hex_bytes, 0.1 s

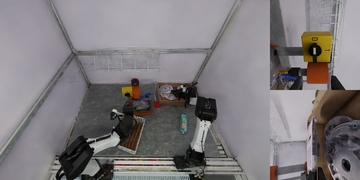R 339 802 683, -72 25 65, 24 96 -10, 6. L -62 644 434, -8 1 100, 2 -100 1, 40. Camera 882, -1 75 66, 100 2 0

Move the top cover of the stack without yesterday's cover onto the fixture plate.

7DE73677F8087D781FFFF800800800800800800909
